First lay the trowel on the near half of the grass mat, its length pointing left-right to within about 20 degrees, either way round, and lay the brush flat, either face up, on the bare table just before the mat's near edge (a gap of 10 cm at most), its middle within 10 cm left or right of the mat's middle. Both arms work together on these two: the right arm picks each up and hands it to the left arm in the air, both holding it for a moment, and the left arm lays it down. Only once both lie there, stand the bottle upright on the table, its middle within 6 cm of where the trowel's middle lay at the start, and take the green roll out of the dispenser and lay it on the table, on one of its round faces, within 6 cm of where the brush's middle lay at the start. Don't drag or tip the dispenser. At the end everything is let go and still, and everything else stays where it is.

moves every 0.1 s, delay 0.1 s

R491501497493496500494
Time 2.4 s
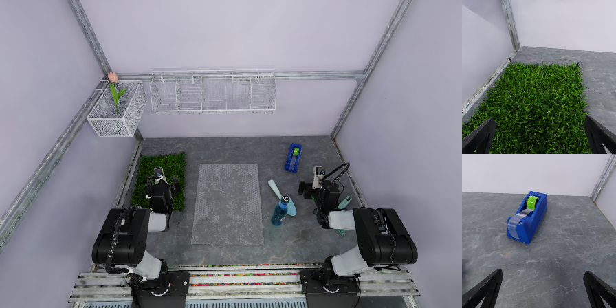C550 R586707380504538592600497497093 L418703376468530590595507531093

R481501493486491501494
R474499491481488501491
R468494492480485501494
R467501488476484501491
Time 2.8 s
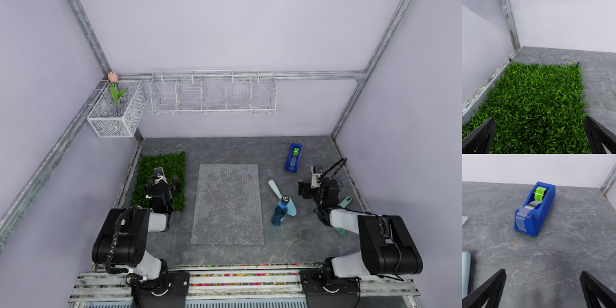C550 R582706379498548588600498503084 L418703376468530590595507531093

R467509483473484501493
R467510479471484501490
R467508478472483501493
R467507478472483501491
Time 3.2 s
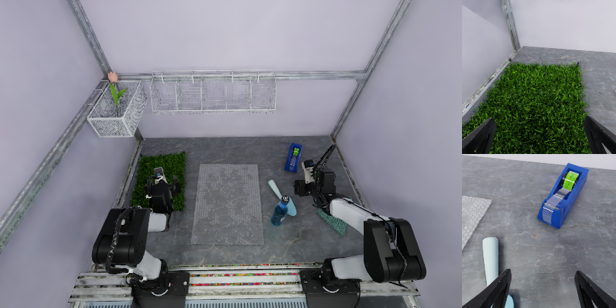C550 R573706377486566574598502518072 L418703376468530590595507531093

R468509477471483501494
R469511476472484501491
R473508476475486501493
R478506478479488501500
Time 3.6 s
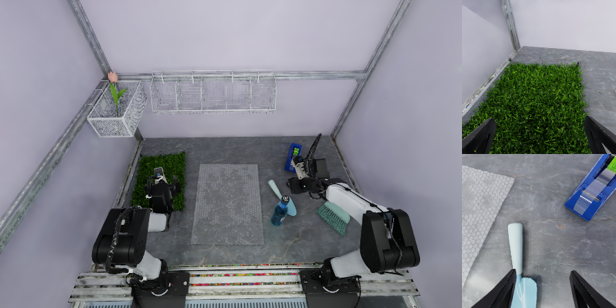C550 R564707374475581553595508531061 L418703376468530590595507531093

R485504482485491501500
R487502485487493501494
R487500487489493501494
R485498490490493501500
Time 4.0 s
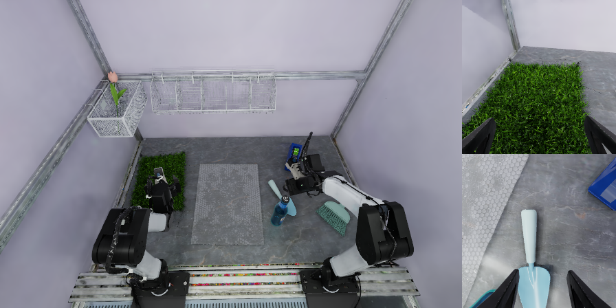C550 R560709370472588539592513536055 L418703376468530590595507531093

R486497491490493502500
R487497491490493502500
R487498491490493502500
R489498491492494501500
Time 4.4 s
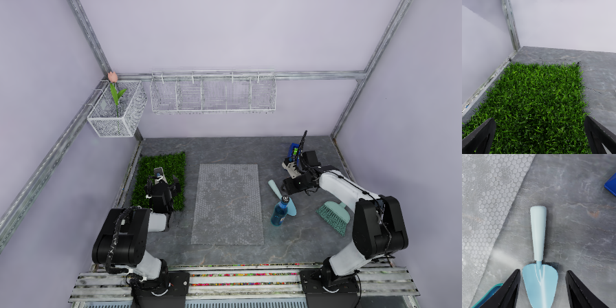C550 R557709369470590531590517539053 L418703376468530590595507531093

R491498491494495501500
R494497493496497501500
R495496495497497501500
R495496497498497501500
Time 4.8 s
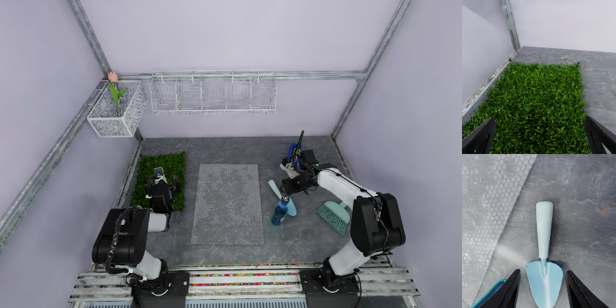C550 R555710368469591527589519541053 L418703376468530590595507531093

R495495497498497501500
R495496498
R497499498
R499501498
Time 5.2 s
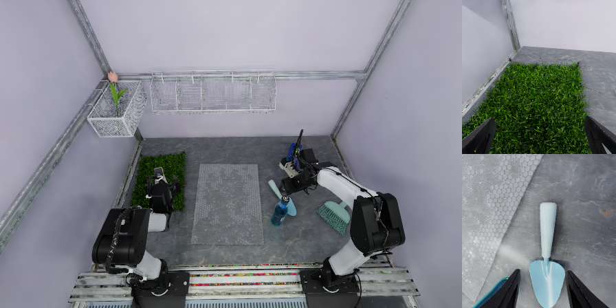C550 R554709367468591525588520542053 L418703376468530590595507531093

hold
hold
hold
hold
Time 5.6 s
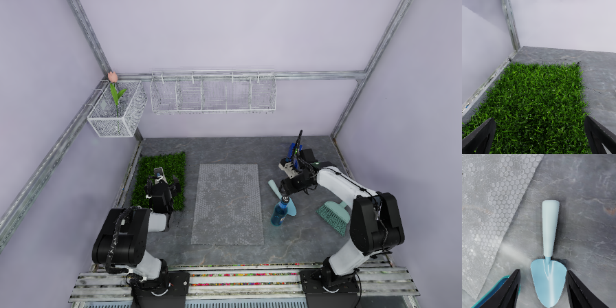C550 R554709367467592524588520543053 L418703376468530590595507531093

R499512501
R499524502501501500500
R499524501
R499529498
R498526500500502500500
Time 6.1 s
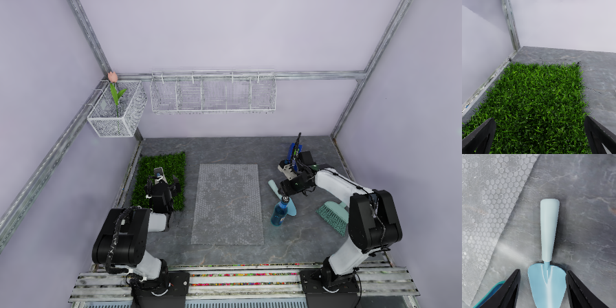C550 R554714367467592524588520543053 L418703376468530590595507531093

R498525501
R499520500
R500517500500503500495
R500515500501503500495
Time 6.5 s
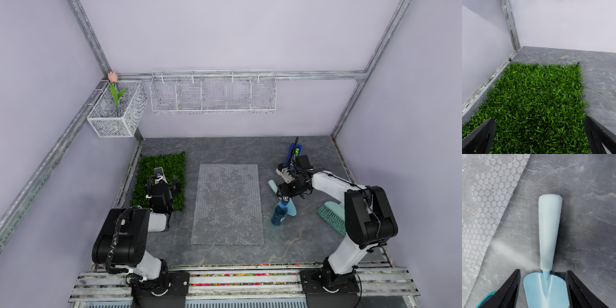C550 R553719367467591524588520543052 L418703376468530590595507531093

R500517499
R501515497
R501514498
R501513498
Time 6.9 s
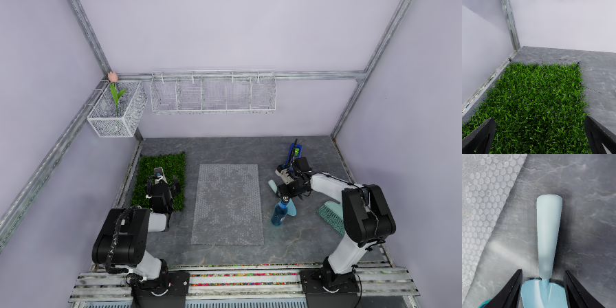C550 R552722368467591525588520543049 L418703376468530590595507531093

R501515497
R501517496
R502514496
R502511496
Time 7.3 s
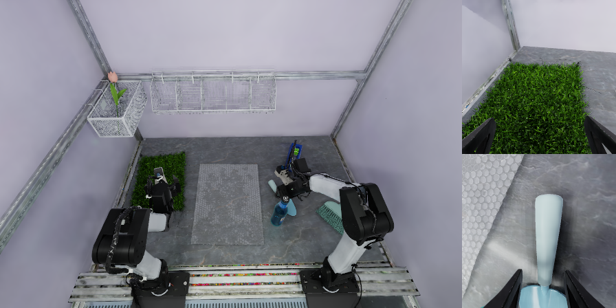C550 R552725369467591525588520543049 L418703376468530590595507531093

R502508496
R503507495
R503508495
R503508494498502499500
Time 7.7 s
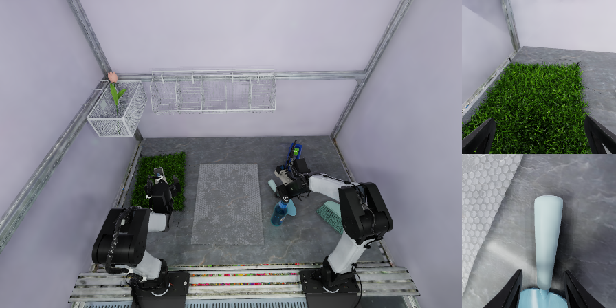C550 R552725369466591526588520543049 L418703376468530590595507531093

R503506495
R502504498
R502502500
R501501500500501499460
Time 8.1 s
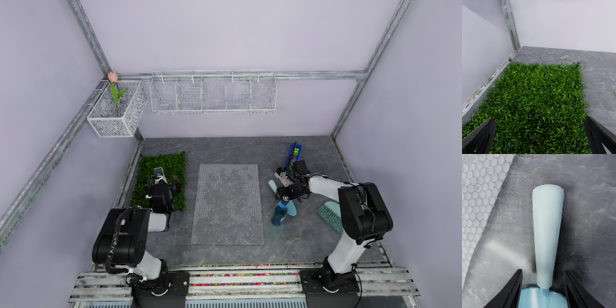C550 R552727368467591525588521542049 L418703376468530590595507531093

R501501500500500500460
R500501499500500500472
R500500499500500500484
R500500499499500500484
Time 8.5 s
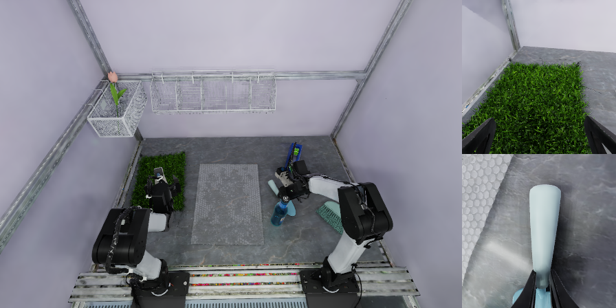C550 R552727368467591525589520541017 L418703376468530590595507531093

R500500499499500500484
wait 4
R500485500501500501490 L510494500497503498500
R499470502502501503490 L520488500493506496500
R498465503503502503490 L521485500493506496500
R493455513506503505490 L524483503493506495494
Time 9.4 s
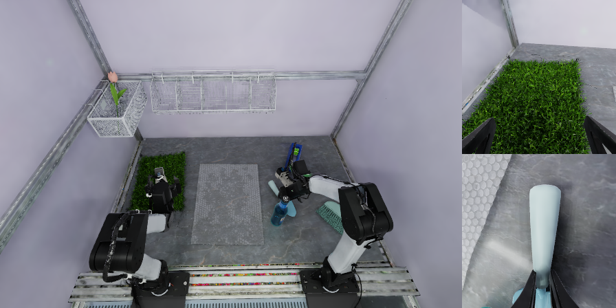C550 R553726366468592523589521540017 L420701375470533590595507529093

R487448524510503507490 L524492500489506495494
R483445530511503508490 L525496498487507495500
R478446532511503509490 L525491498488508494500
R475447532511503510490 L526490498488508494500
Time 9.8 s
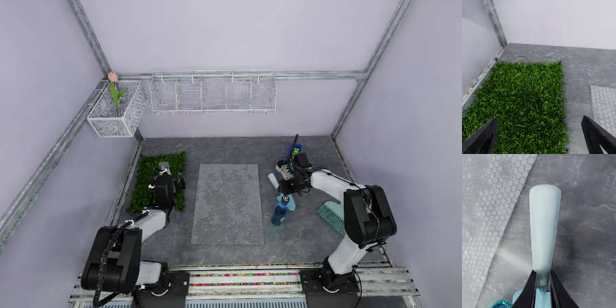C550 R550716372466590528590522538017 L427696376478540589597505522088

R474449532511503510490 L527490497488507494500
R468454526511504511490 L531488496487508493493
R464458520510504511490 L532485495486509493493
R470468514509503509490 L525488495489507494500
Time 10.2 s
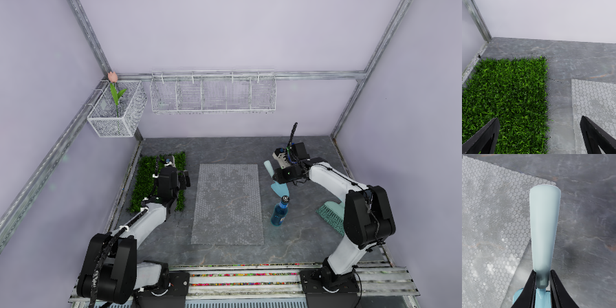C550 R543704379461585536589525537017 L435692377487550586599501514083

R469466512511505510490 L527487494488508494500
R467464512514506511490 L530487493486509493500
R462461509516507512490 L536481495485510492493
R460459504518507513490 L539480496484511492493
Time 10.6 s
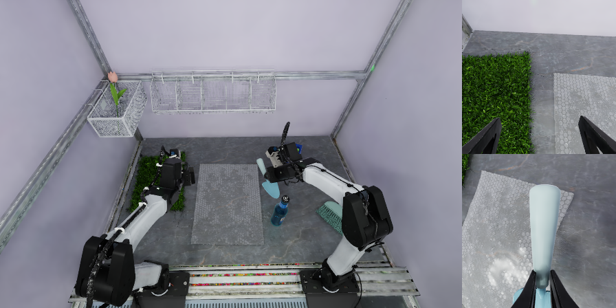C550 R533701379457581539589530535017 L444686377497559581600497506080

R462459502518509513490 L539487492482511492493
R463458502519509514490 L538491490481511493500
R463459502519510514490 L537490489481511493494
R464459501519510515490 L538488489481511493500
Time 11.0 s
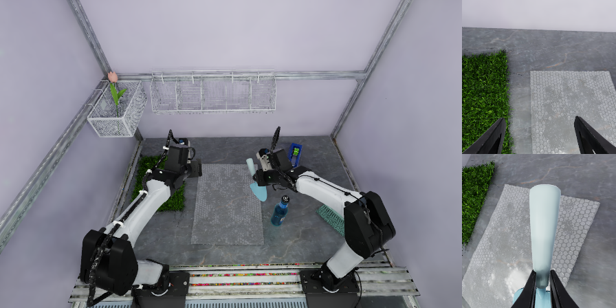C550 R519697375453574548587534535017 L456678378511568573599489495071

R465459499519511515490 L538486489481511492495
R465458499519511516490 L538486488481511492500
R466457498520511517490 L537486487481511492495
R466456498520511517490 L538487486481511493500
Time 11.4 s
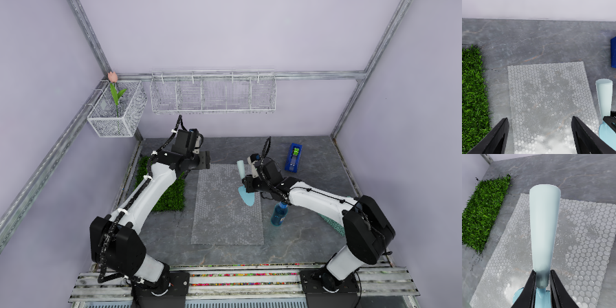C550 R507695369450566556587537534017 L467671379524576561597481486065

R478458504517510515490 L526493486484508495500
R480457505516510515490 L524495485485508496500
R482460505515510514490 L521496485486507496500
R482465502514509513490 L523492489487507496500
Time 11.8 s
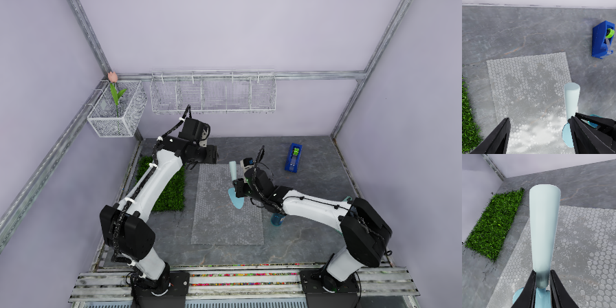C550 R498691366448556565585540533017 L476667378533581549594473481063

R486470502512506511490 L518495490490505496500
R494476507509506509490 L514496489490505497493
R500480510507506507490 L512498489491504497493
R501482510506505506490 L514495492492504497500
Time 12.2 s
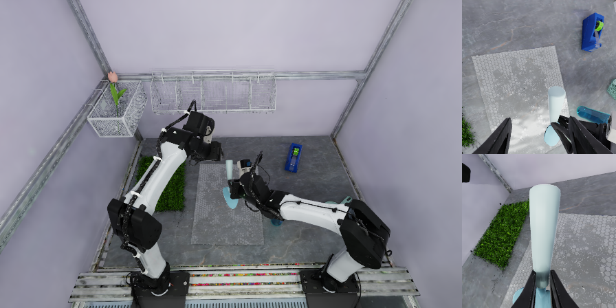C550 R494687364448549570584542533017 L481664377538583541592469478058

R500483508506503506490 L514496492493504498500
R500483508506503506490 L513497492493504498500
R500485507505502505490 L511498492493504498500
R500488505504502504490 L510498492493503498500
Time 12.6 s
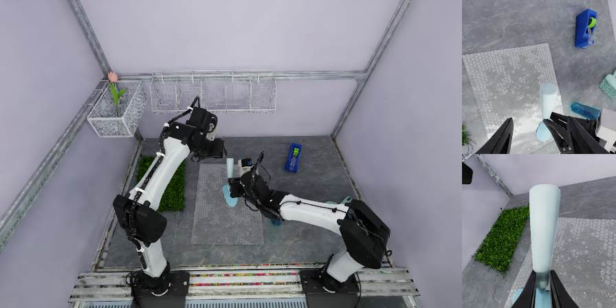C550 R494685366448546572584544532017 L484662377541584536591466477057

R500492502503501502490 L510498493494503498500
R500495501 L508499493495502499500
R501497500 L506500493495502499500
L504501494496501499500
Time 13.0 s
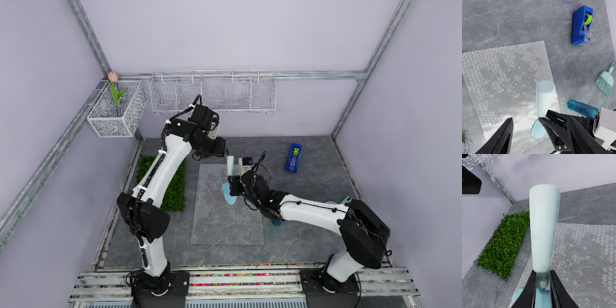C550 R494683367448542574583545532017 L486661377542584533590464476057

L503501495497501499500
L503501496497501499500
L503501496
L503501497
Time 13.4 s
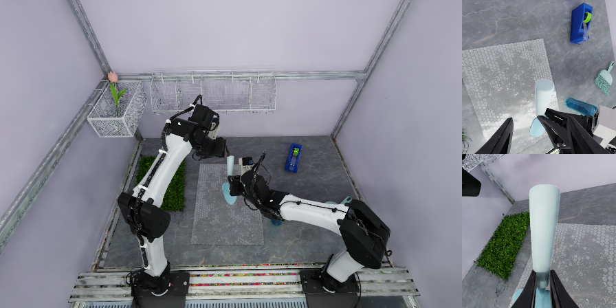C550 R494683367448542575583545532017 L486661376543585532590463476057

L502501498
L502500498
hold
hold
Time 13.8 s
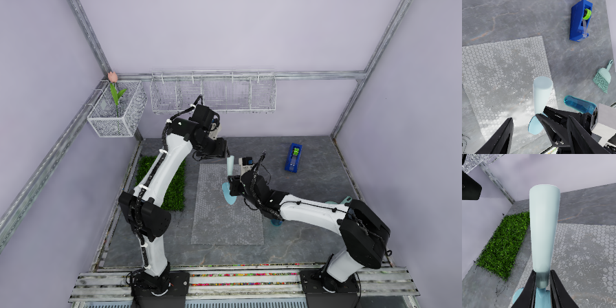C550 R494683367448542575583545532017 L487661375544585530590462476057

hold
hold
hold
hold
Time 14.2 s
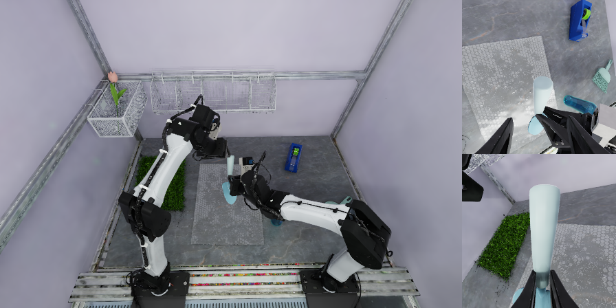C550 R494682367448542575583545532017 L487661375544585530589462476057

hold
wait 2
L506508504501500502500
L512517507501500504500
L517524510501500505500
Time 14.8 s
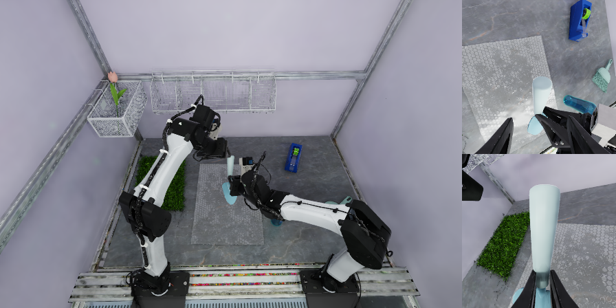C550 R494683367448542574583545532017 L488662375544585529589463476057

L515528512501499506500
L509524511501498505500
L502515509501498504500
L498507507502498502500
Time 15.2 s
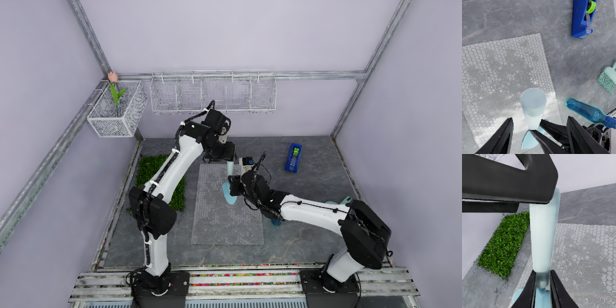C550 R494683367448542574583545532017 L494668377541587528590466474057

L497504505
L497504504
L496504503
L496504502
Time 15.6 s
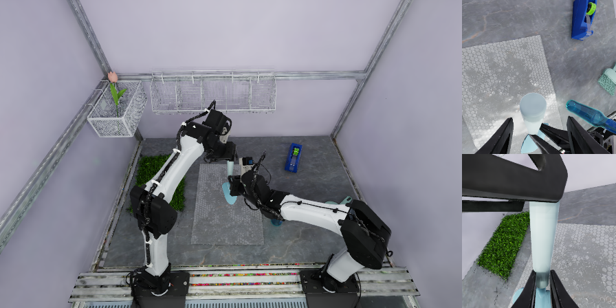C550 R494683367448542574583545532017 L494669378541586529590466474057

L499507504
L502509505
L504510505
L504507504
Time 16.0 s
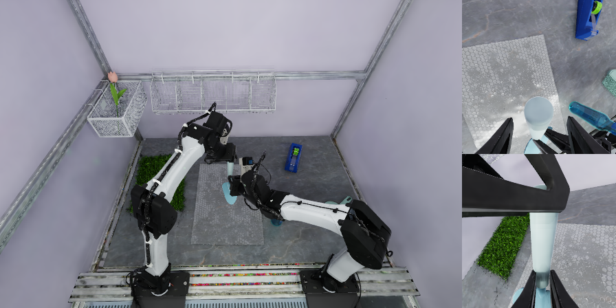C550 R494683367448542574583545532017 L494671379539587529591467475057

L505507503
L505507503
L505509503
L505510504
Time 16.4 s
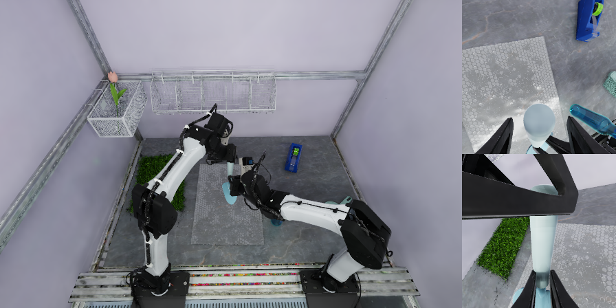C550 R494683367448542574583545532017 L495673379540587530591467475057

L506511504
L505510503
L503508502
L502505501
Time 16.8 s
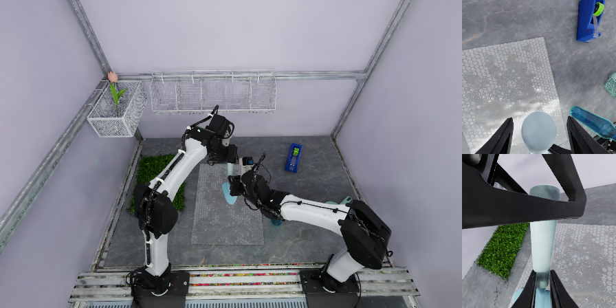C550 R494683367448542574583545532017 L496675380540587531591467475057

L502504501
L502504501
L501504500
L501504500499500501460
L501502500499500501460
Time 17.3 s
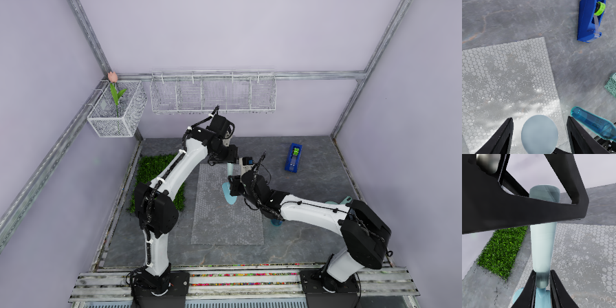C550 R494683367448542574583545532017 L496676381540587530591467475047

L501501500500500500462
L501500500500500500473
L501500500500500500473
L500500500500500500473
